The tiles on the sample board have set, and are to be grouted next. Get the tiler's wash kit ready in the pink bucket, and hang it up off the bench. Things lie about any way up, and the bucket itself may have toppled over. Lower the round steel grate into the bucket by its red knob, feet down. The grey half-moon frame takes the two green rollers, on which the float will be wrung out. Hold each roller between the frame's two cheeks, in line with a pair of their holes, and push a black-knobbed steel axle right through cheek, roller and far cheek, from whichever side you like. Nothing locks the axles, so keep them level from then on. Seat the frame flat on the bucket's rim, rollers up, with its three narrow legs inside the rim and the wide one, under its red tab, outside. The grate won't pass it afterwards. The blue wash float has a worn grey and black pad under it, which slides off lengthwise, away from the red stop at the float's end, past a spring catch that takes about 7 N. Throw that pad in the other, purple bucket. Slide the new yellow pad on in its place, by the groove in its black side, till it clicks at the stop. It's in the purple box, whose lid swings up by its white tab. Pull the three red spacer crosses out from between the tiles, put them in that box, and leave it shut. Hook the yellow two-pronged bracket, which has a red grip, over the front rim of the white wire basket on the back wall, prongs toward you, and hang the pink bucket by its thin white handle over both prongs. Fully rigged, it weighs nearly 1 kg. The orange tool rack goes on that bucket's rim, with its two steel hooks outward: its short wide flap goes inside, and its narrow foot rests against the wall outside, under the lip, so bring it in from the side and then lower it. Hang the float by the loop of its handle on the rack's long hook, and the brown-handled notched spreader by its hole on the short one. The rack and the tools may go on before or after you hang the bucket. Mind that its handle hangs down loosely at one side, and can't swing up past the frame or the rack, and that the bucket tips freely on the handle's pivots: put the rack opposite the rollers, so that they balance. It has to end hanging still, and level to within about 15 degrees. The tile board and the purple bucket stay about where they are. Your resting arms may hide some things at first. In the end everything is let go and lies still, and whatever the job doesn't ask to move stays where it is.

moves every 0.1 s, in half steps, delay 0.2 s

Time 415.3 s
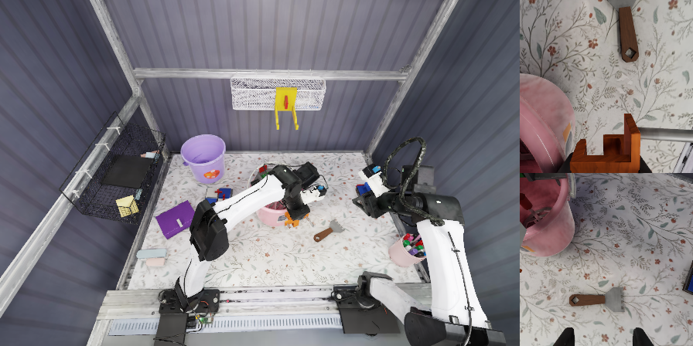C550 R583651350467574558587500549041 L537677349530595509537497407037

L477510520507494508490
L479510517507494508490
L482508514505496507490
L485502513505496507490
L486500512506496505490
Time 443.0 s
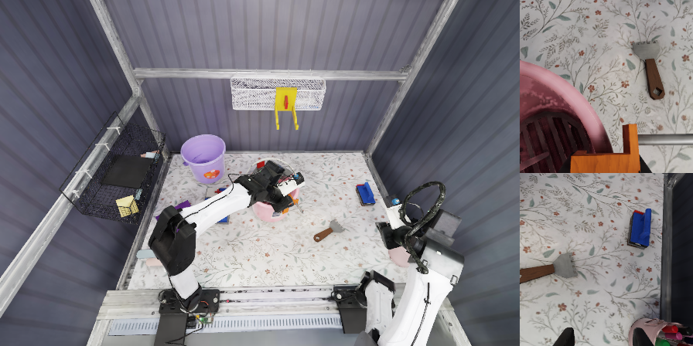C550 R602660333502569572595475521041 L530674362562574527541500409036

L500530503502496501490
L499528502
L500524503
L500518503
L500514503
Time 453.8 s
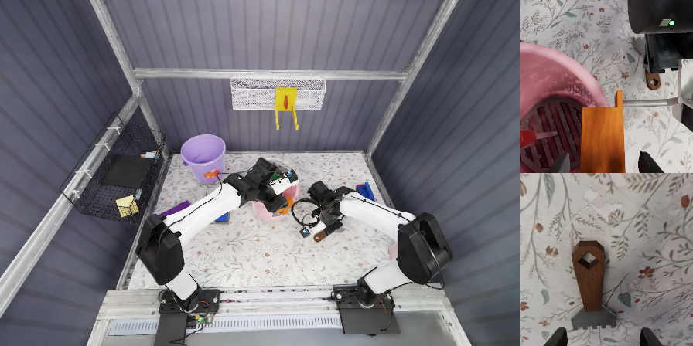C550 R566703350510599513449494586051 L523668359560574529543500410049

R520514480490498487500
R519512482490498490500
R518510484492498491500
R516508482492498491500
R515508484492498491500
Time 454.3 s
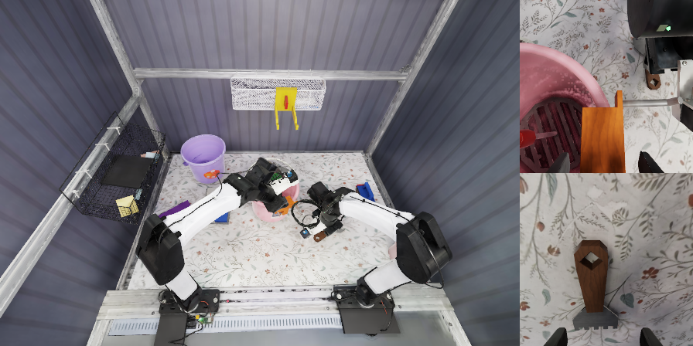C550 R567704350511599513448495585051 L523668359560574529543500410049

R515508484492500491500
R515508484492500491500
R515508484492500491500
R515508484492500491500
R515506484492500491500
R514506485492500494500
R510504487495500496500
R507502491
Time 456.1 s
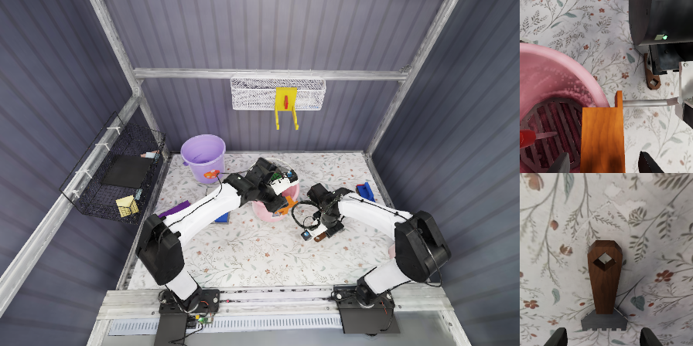C550 R569705348514599509448500585051 L523667359560574529543501410049

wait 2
R503506500
R502512501
R503528505
R503542510
R503550512
R502548517503502500500
R498536519506502502500
R498530519506502502500
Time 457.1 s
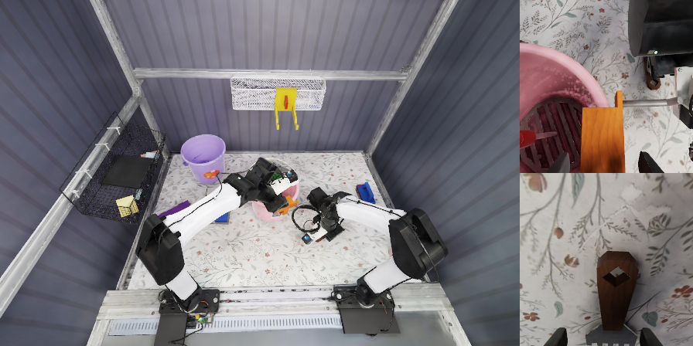C550 R570712346516598507447503585051 L523667359560574529543501410049

R499526517505502504500
R500526516
R500520513
R500520510
R500520510
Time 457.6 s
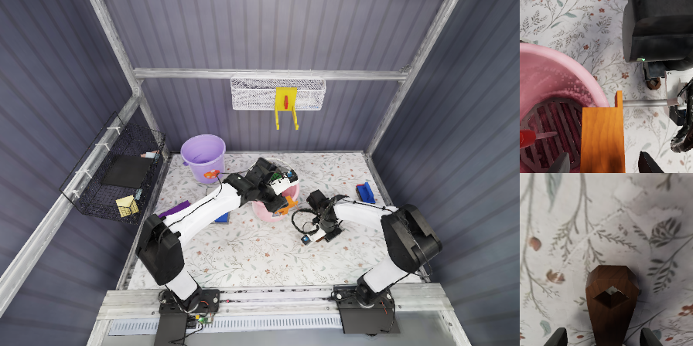C550 R570716348516598508448501585051 L523667359560574529543501410049

R501520508
R499516507
R499514507
R499510507
R501510506
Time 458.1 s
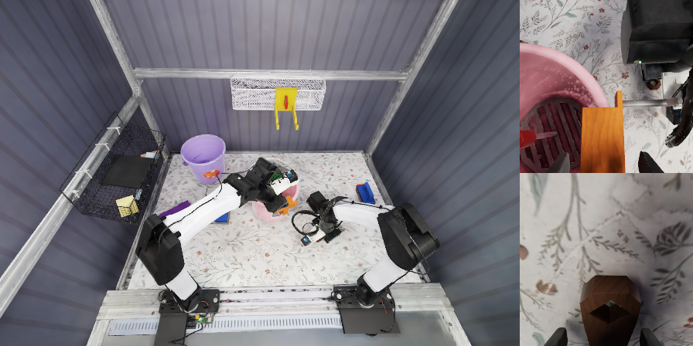C550 R571719348515598509448501585051 L523667359560574529543501410049

R501508506
R502508504
R500508503
R500508503
R500506503
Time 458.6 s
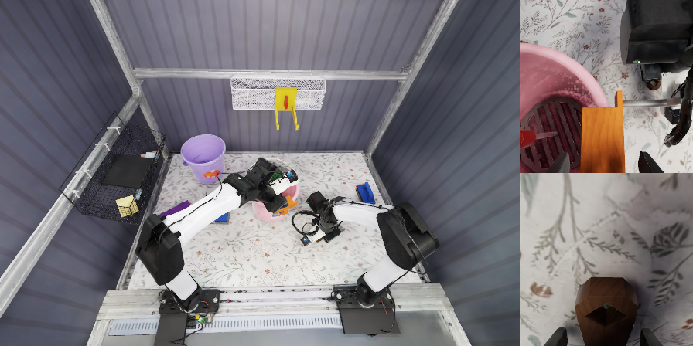C550 R570719349515598509448500585051 L523667359560574529543501410049

R500506503
R500506503
R500506503
R500506503
R500506503
R500504503
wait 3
R500500500500500500460 L489494501500496500500
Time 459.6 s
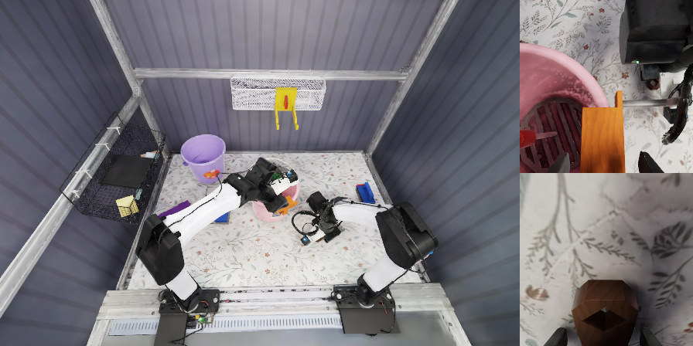C550 R571720349515598509448500585051 L523667359560574529543501410049

R500500500500500500460 L478486503500494500500
R499490504502500501469 L449476506500484500500
R498480506504500501474 L427472506498478503500
R497476508504500501474 L432482503496478505500
R495460506504500501474 L425498502492476507500
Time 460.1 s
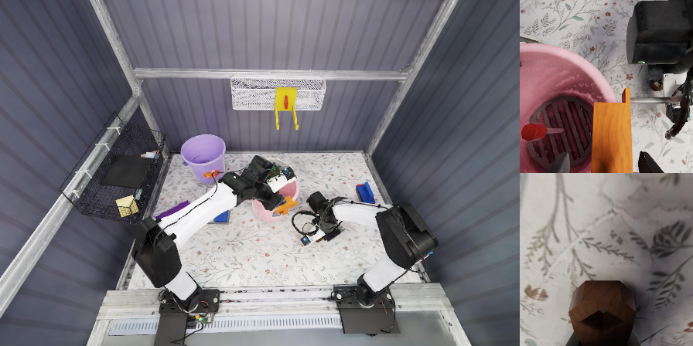C550 R571720349515598509448500586027 L519663360561572533546501411049

R495444506 L419514503491474508500
R491436508505500504490 L418524501488474509500
R490422497505506507490 L414528499488472509500
R491414483505510509490 L417528499489474507500
R491410460506522515490 L431530497489478507500
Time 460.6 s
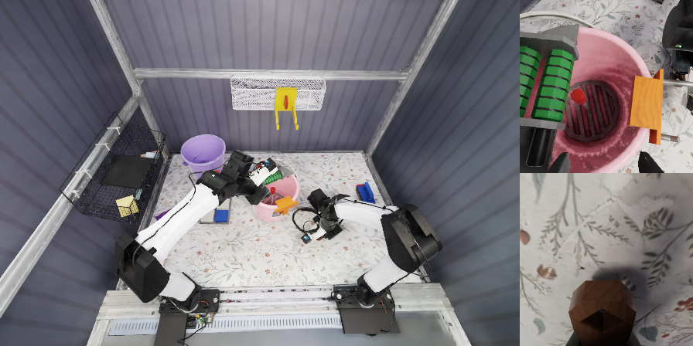C550 R570714350515598509448500586027 L503657363555571544561502421049

R489410446505532519490 L447528496489482507500
R489436453502526517490 L472528493489490507500
R482444448501532521490 L485532493489494507500
R476442446501538524490 L491532493489496507500
R467432441505546529490 L491532493491496505500
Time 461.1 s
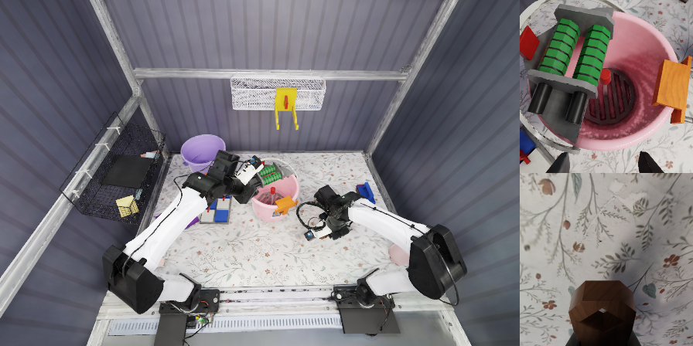C550 R571701343509599512459493591027 L495656364550572548568502427049

R463430440505550532490 L491530493491496505500
R458436447505552532490 L492530494491496505500
R455438454506554535490 L492528494491496505500
R448438462506556535490 L492528494491496505500
R446440468507556536490 L492528494491496505500
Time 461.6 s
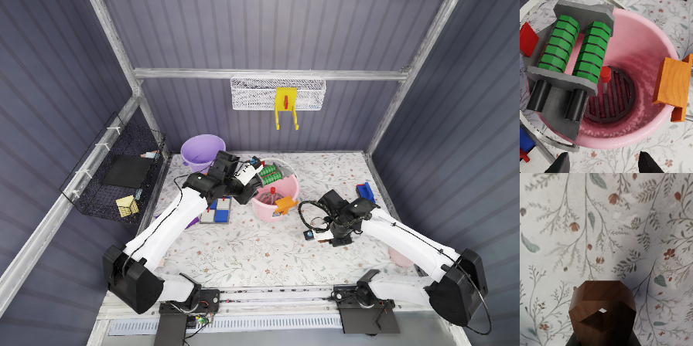C550 R565691332497599516486484598027 L495657364550572548568502427049

R442442477509558537490 L491528495492496507500
R438444485510558539490 L491528495492496507500
R437444493510560539490 L494526495493498505500
R435444502512560540490 L495522496493498505500
R430446511514560541490 L495522496495498503500
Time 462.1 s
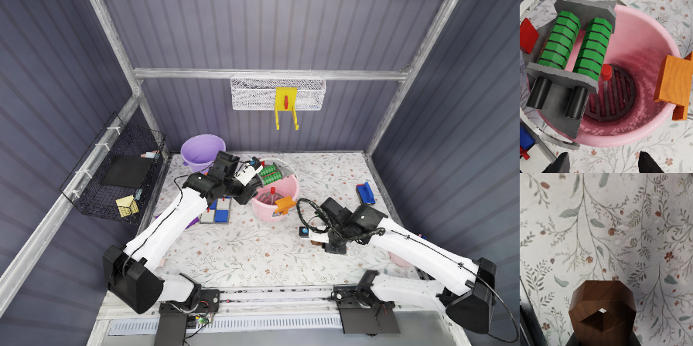C550 R556685325487597520517482597027 L494658363549573548569502427049

R428448517515560542490 L495520496495498503500
R423452524517560544490 L495520496495498503500
R421454530517562544490 L497518498495498503500
R419456535517562544490 L497518498495498503500
R418454540517560546490 L497518498495498503500
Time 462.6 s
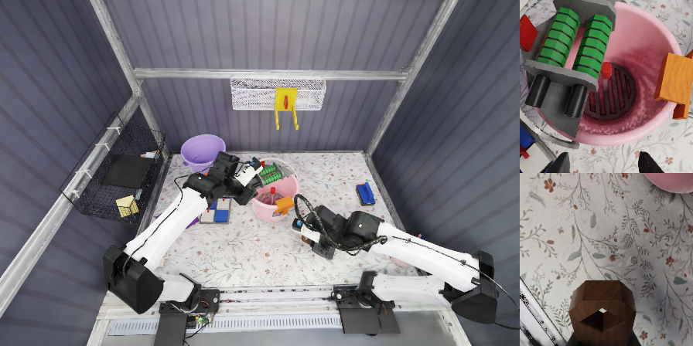C550 R547681324481594529545482588027 L494658363549573547569502427049

R417456544519560548490 L497518498495498503500
R419456545519556548490 L497518498495498503500
R434456539516544541490 L497518498495498503500
R439456539516538538490 L497516498
R445456538516534535490 L500510497
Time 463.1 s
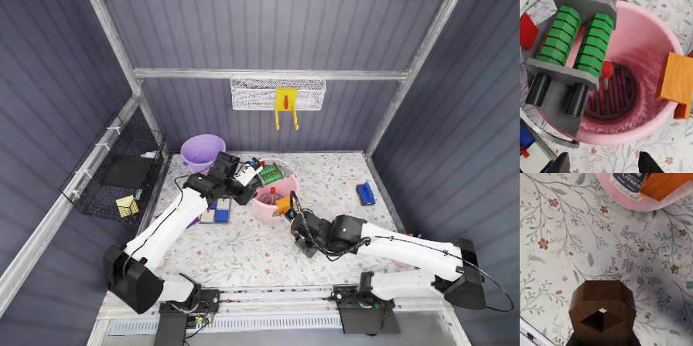C550 R536682329479589541573486567027 L494659363548574547569501428049

R444460535516532535490 L501508498
R451460530514524531490 L501508498
R455460525513522528490 L501506498
R457460525515520527490 L501506498
R457460525513518525490 L501506498
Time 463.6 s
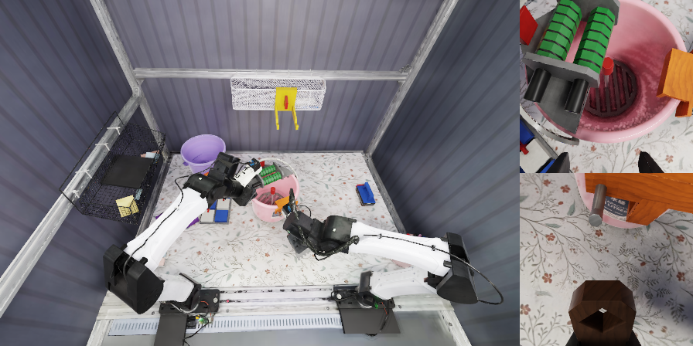C550 R532682333478585547583491555027 L493660363547575547570501428049

R457460525513518525490 L503506500
R461460523513516525490 L503506500
R463462522511514524490 L503506500
R467464520513514523490 L502506501
R469464517512510520490 L502506501
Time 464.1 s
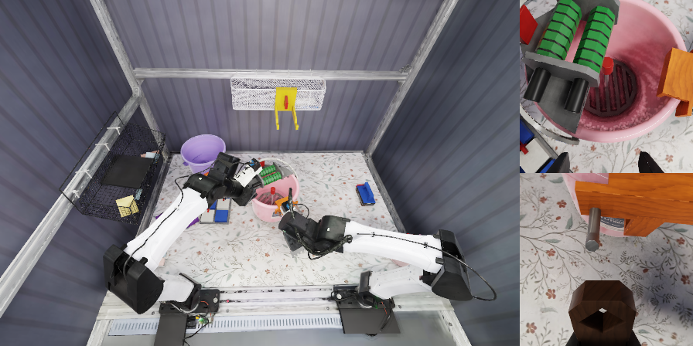C550 R529682335479583551588493548027 L493660363547575547570501428049

R470464515511508519490 L500506500
R473464512509506517490 L503506500
R473464512509506517490 L503506500
R474464510509504517490 L503506500
R474462510510504516490 L500506500
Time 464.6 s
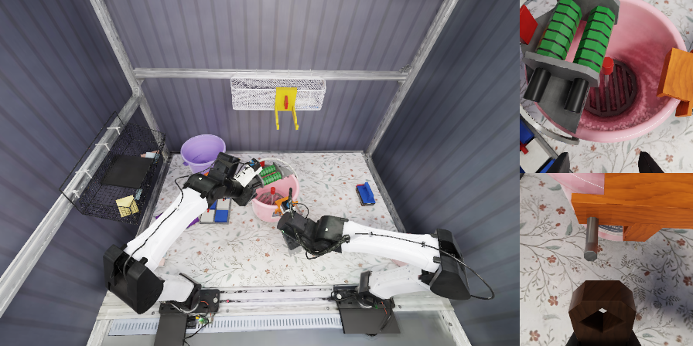C550 R528682336479583552589495545027 L493660363547575547570501428049

R474462510510504516490 L500506500
R476462511510504516490 L500506500
R474462510509504517490 L502504501
R474462510509504517490 L502504501
R474462510509504517490 L502504501
R474462510509504517490
R474462510510504516490
R477466510509504515490
R484476508507502511490
R492484507505502507490
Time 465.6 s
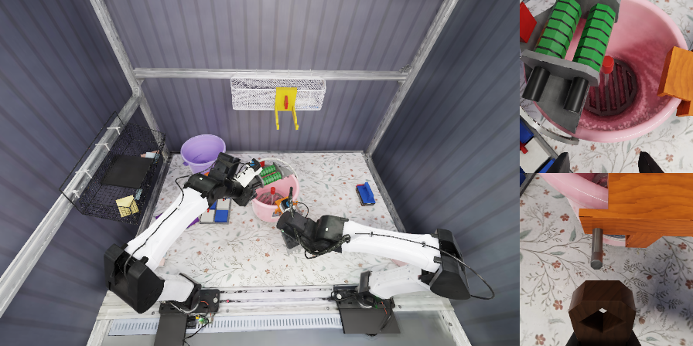C550 R526680336477581554590497544027 L493660363547575546570501428049

R493486505503502505490
R493486505503502505490
R495486503503502505490
R495486503503502505490
R495486503503502505490
R495486503503502505490
R495486503503502505490
R495488503503500505490
R495490503
R496492502
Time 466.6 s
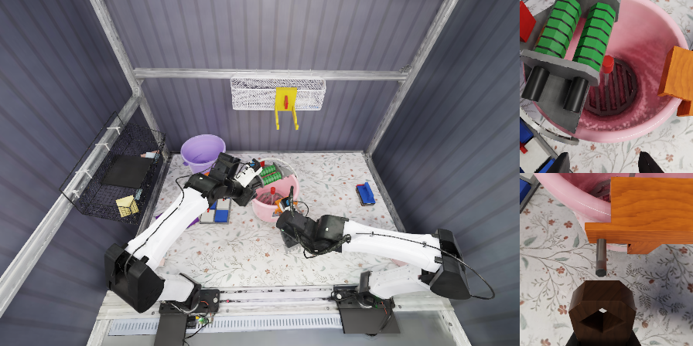C550 R525679337475580555590498543027 L493660363547575546570501428049

R497494500
R500494500
R500494500
R500494500
R500494500
R500494500
R500494500
R500496500
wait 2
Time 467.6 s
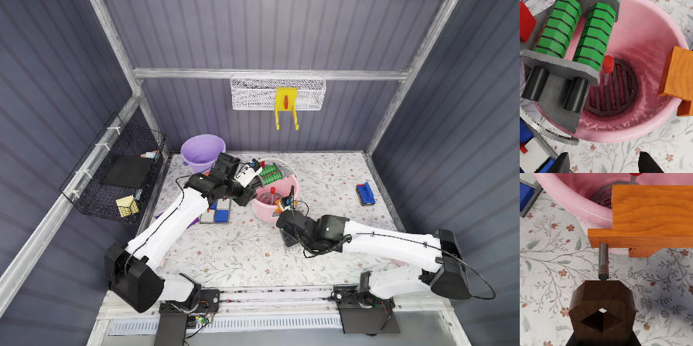C550 R525678337474579556590499543027 L493660363547575546570501428049

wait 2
R502502501
R502504501
R501510506502500501490
R501514508
R501518511
R501524511
R501526511
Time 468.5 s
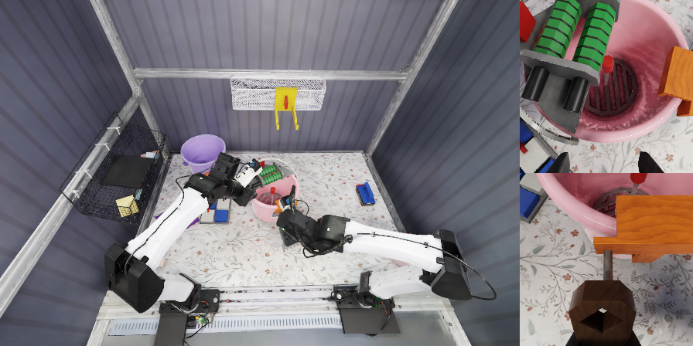C550 R523677338472577557590501543027 L493660363547575546570501428049

R503530512
R505532509497500495490
R505534507495500493490
R505534504493500492490
R504532501493498492490
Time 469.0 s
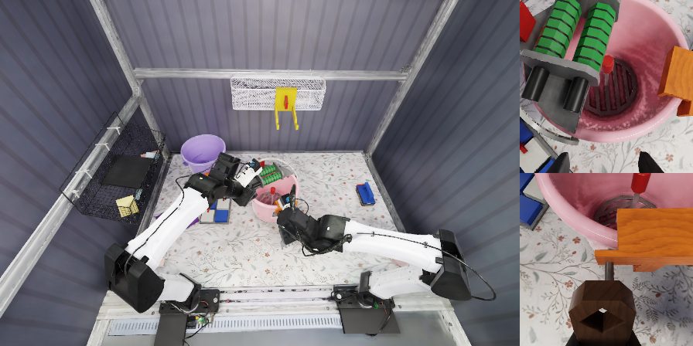C550 R523677340470576558590503543027 L493660363547575546570501428049

R504532501493498492490
R506530499493498492490
R506530499493500492490
R506532499493500492490
R506532499493500492490
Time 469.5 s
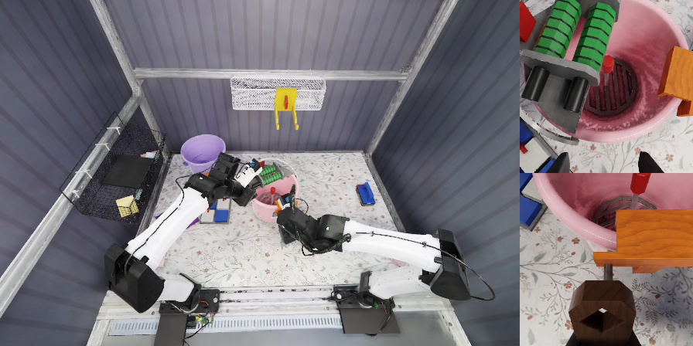C550 R523677340470575558590502543027 L493660363547575546570501428049

R506530499493500492490
R506530499493500492490
R506530499493500492490
R506530499493500492490
R506530499493500492490
R506526499494500495490
R505520497495498496490
R502510497
R500506497
hold
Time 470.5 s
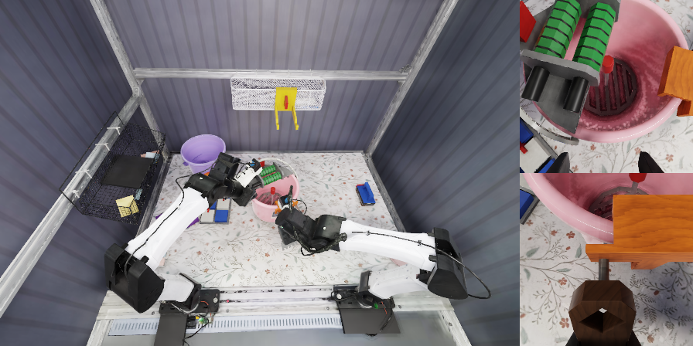C550 R523680340473578557590500543027 L493660363547575546570501428049

hold
hold
hold
hold
hold
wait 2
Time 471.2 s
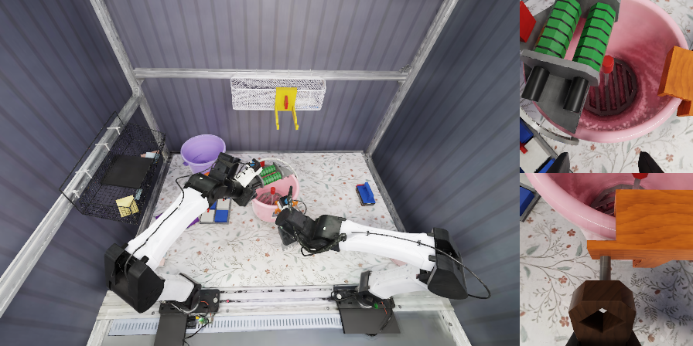C550 R523681340473578556590501543027 L493660363547575546570501428049

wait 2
R500502503
R499504504500500503490
R498506506503500502490
R498506506505500504490
R492504507508498506490
R491502508512498507490
R490500513520500510490
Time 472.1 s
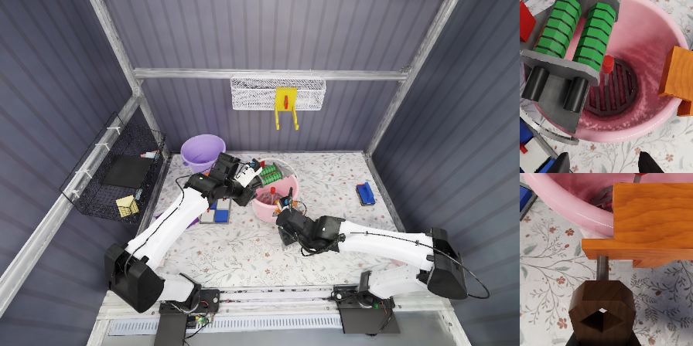C550 R523683340472578556590501544027 L493660363547575546570501428049

R488496516525500514490
R489494517529502515490
R492496519533502516490
R492496519536502516490
R492496519536502516490
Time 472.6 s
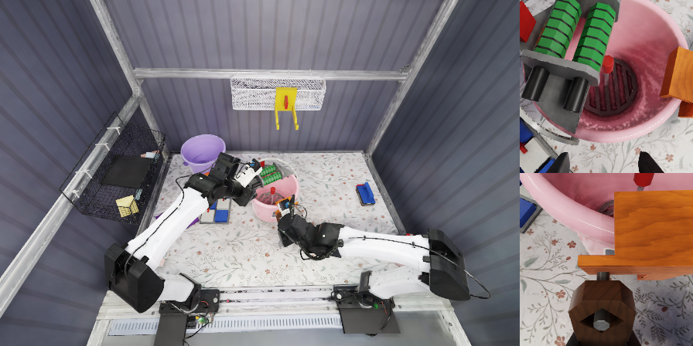C550 R522686343466568565590502544027 L493660363547575546570501428049

R491496521537504514490
R492496519537504514490
R493494515530504511490
R493494515529504512490
R492496517529504512490
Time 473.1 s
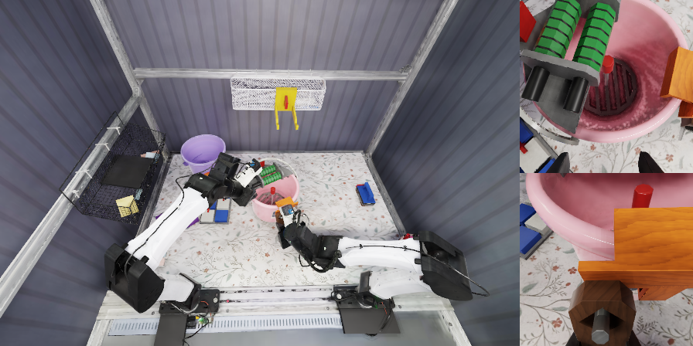C550 R520687346460551576589502545027 L493660363547575546570501428049

R493496515530504513490
R495496513529504512490
R497496508521504509490
R496496505515502507490
R499496502510502503490
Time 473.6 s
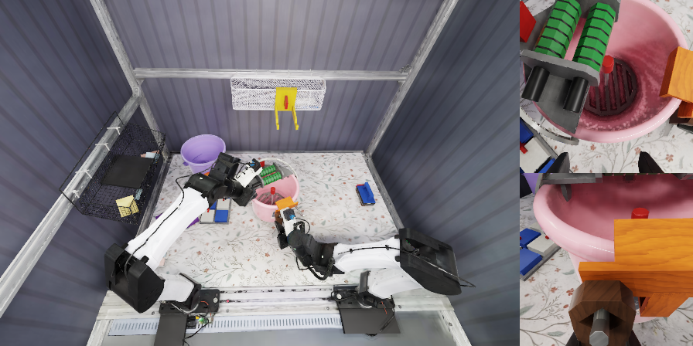C550 R519688348457534584589502545027 L493660363547575546570501428049

R499498502506502502490
hold
hold
hold
hold
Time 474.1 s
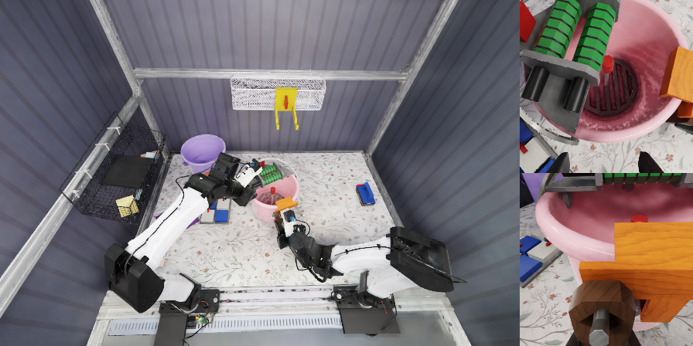C550 R519688349457530585589501545027 L493660363547575546570501428049

hold
hold
hold
hold
R501498498500500500514
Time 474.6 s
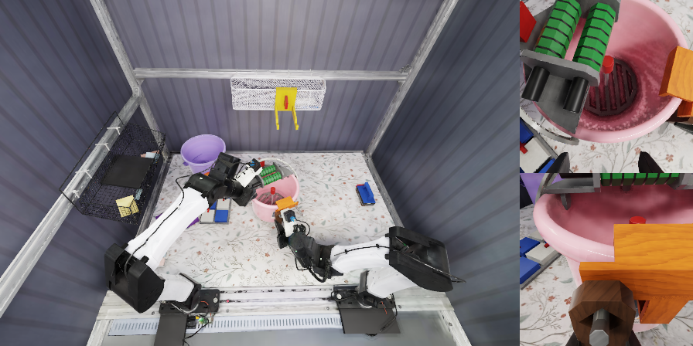C550 R519687349458529586590501544027 L493660363547575546570501428049

R500498497500500500512
R500500497500500500511
hold
hold
hold
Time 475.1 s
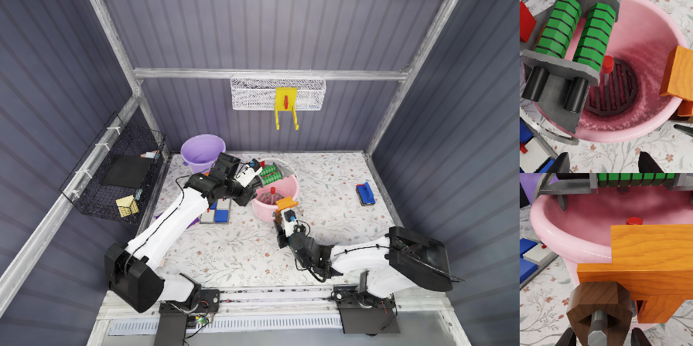C550 R520687349459528587590501543039 L493660363547575546570501428049

R497500498
hold
hold
hold
hold
hold
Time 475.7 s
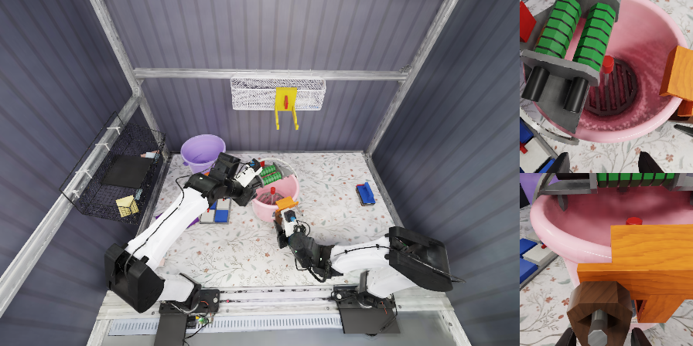C550 R520687349459528587590501543039 L493660363547575546570501428049

hold
R501496493 L497500500501496498484
R503492487500498503500 L493500499504492498484
R511486473 L478510496506482499492
R520482465 L462520490507470501500
R525476461 L444528484510458500500
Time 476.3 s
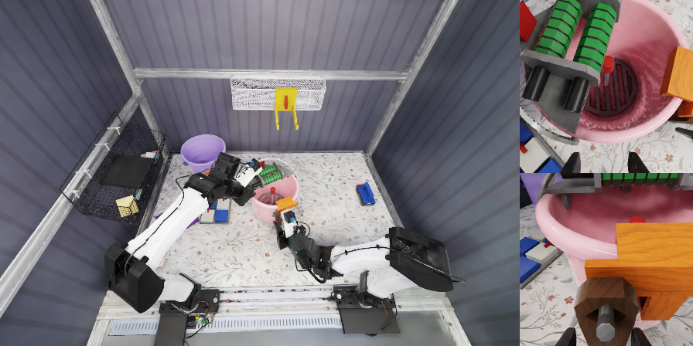C550 R519687348458528586590501544039 L493661363546575547571501429034

R531478463 L436526485513450500500
R531490473498508496500 L432528490514446501500
R529498482497508495500 L429528493514442501500
R524506496498508493500 L428530494514442501500
R518506499498506496500 L425530492514440501500
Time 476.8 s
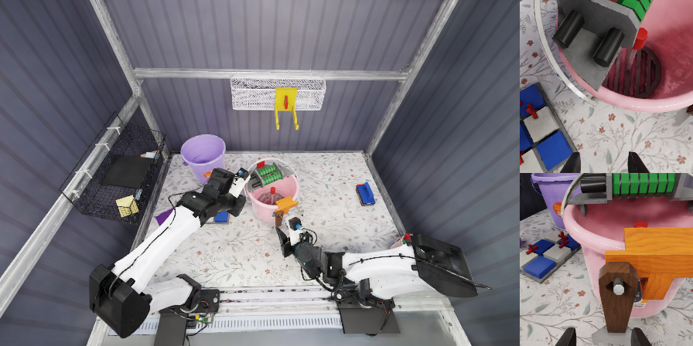C550 R521682340455527585588502547039 L483667358532574558585504448034

R514504501500506497500 L423530491514440501500
R512502501 L422530490514440501500
R510498503 L420532488514440501500
R510498503 L420532488516438502500
R509498502 L420534485515438504500
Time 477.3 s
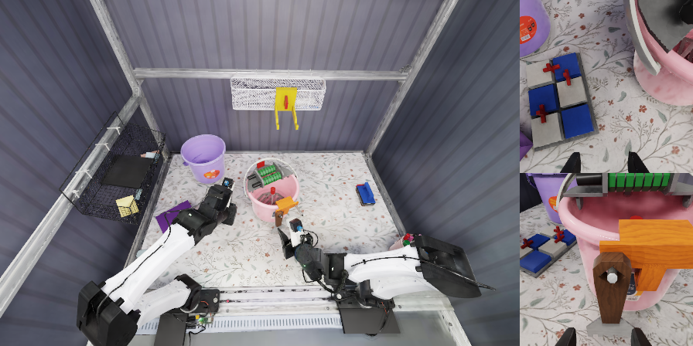C550 R523683339456528585589500545039 L470674355510572569597508478034

R510498503 L418534481515438504500
R509498502 L415534482515438504500
R509498502 L415534479516438505500
R509498502 L413534478515438507500
R509498502 L410536475515438507500
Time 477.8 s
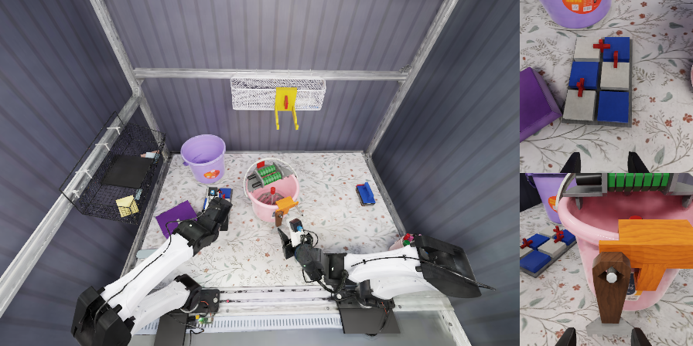C550 R523683339457528585589500545039 L456682351482568571598511515034

R509498502 L410534472514440508500
R508498503 L409538470513440510500
R506498502 L412536469513440510500
L413538468510442510500
L419532470510448510500
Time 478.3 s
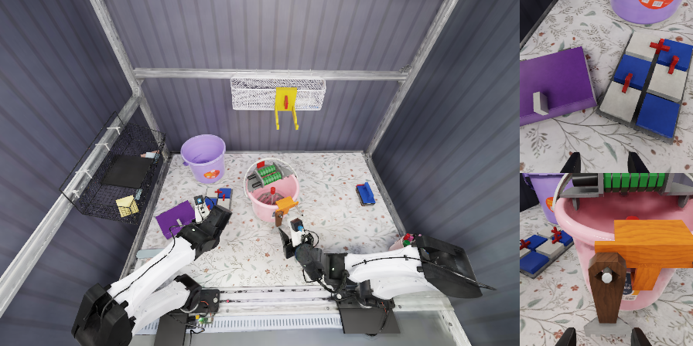C550 R524683339458528586590500544039 L445688348461563567590509543034

L424528474510454510500
L443520478509468512500
L451518487507476511500
L458516492507482511500
L458516495505484509500
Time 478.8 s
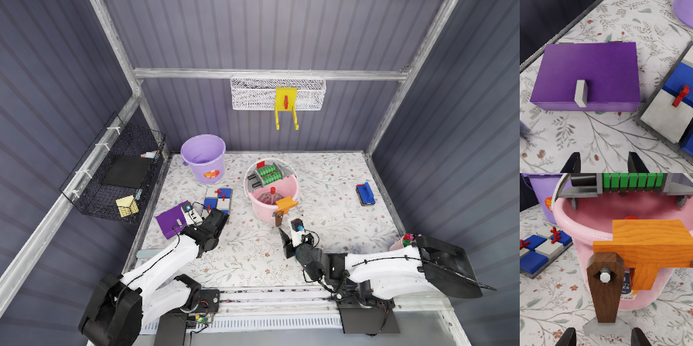C550 R524683339458528586590500544039 L435694345445561557576509565034

L464516497504488511500
L467512500501492511500
L470512499500496510500
L473512499500496510500
L475514496497498510500
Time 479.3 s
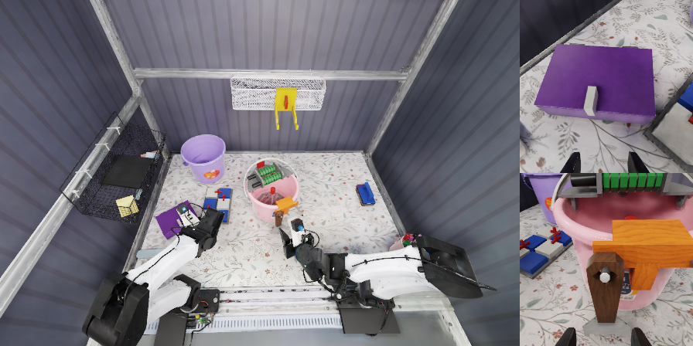C550 R524683339458528586590500544039 L430696347440559555571506570034

L479516494495500509500
L482514491495500509500
L487514490494500508500
L491512488495500506500
L490512487495498506500
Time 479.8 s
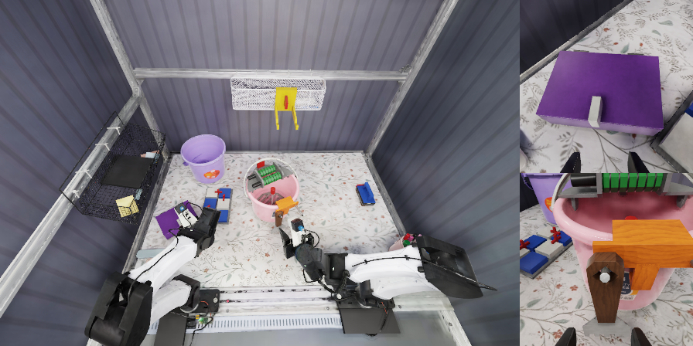C550 R524683339458528586590500544039 L428697348439557555570507571034

L490512487495498506500
L490512487495498506500
L490510487496498505500
L490510487496498505500
L490510487496498505500
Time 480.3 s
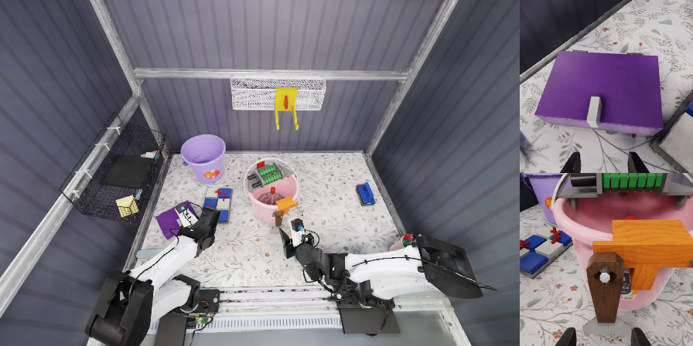C550 R524683339458528586590500544039 L428697348439557555570508571034

L488510486496498505500
L488510486496498505500
L488510486496498505500
L490510484496498505500
L486514489496498505500
L483514492496498505500
L476518504
L473524512
L468530518
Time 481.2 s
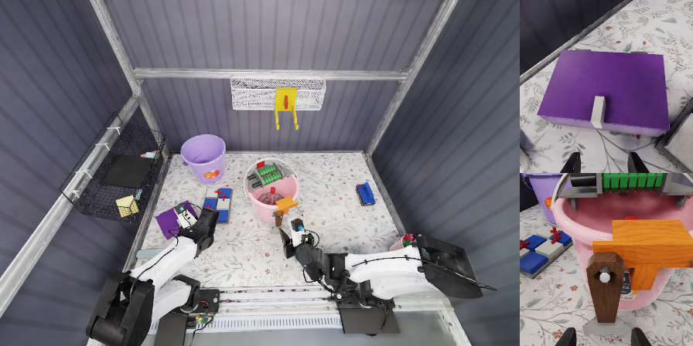C550 R524683339458528586590500544039 L426698348438557554570508571034

L470528522
L480518520502506504500
L485514519503506502500
L488512519503506502500
L487512513
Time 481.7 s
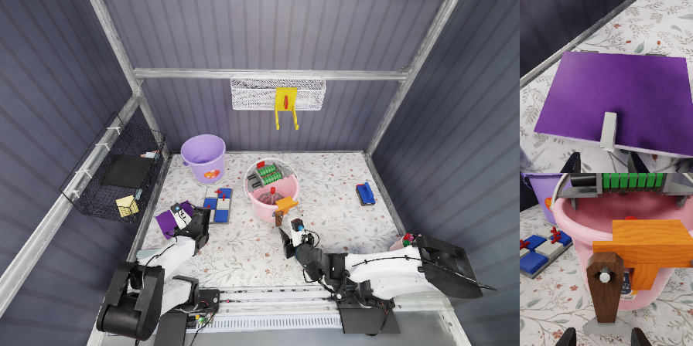C550 R524683339458528586590500544039 L420703351437557553569510572034

L490512510
L488512509
L488514506
L489514504
L491514505
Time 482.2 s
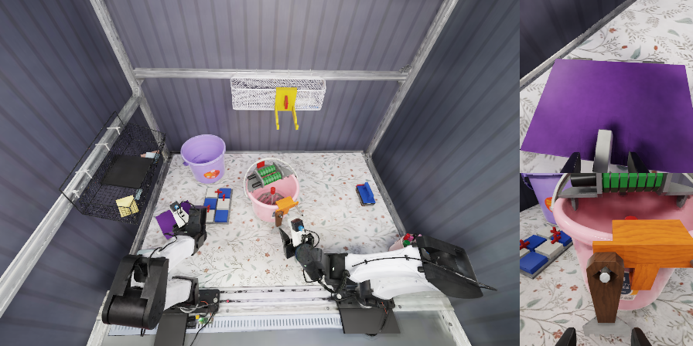C550 R524683339458528586590500544039 L418705354438557554570510571034

L492512504
L492510501
L494506498
L497506495
L498508493
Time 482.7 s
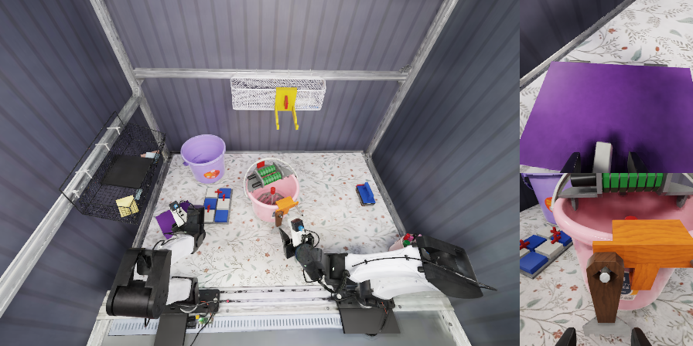C550 R524683339458528586590500544039 L417706355438557554570509571034

L496508492
L496508492
L497510490
L497508490
L497508490
L496508492
L496508492
L496508492
L496508492
L496508492
L496508492
L498508493
L498504496
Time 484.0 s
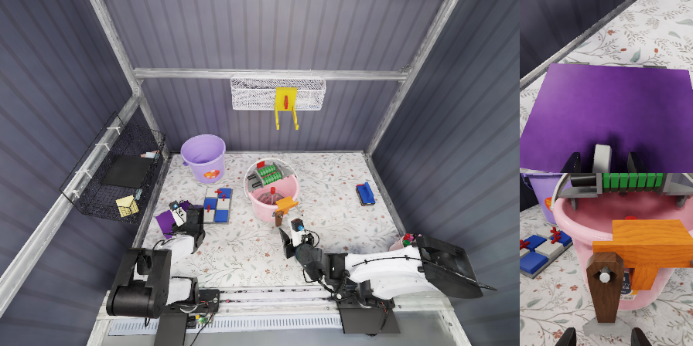C550 R524683339458528586590500544039 L417706355438557555570509570034

hold
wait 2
L498500496499500502495
L500500497499500502495
L500500497499500502495
L498498499502498501495
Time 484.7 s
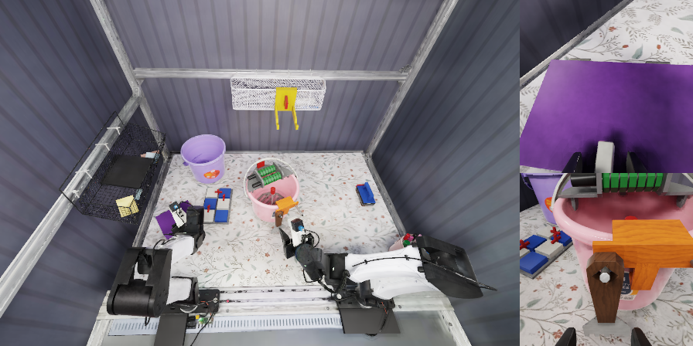C550 R524683339458528586590500544039 L417707355438557554571510570030

L498498499502498501495
L498498499502498501495
L498498499500498500495
L498500499500498500495
L498500499499498502495
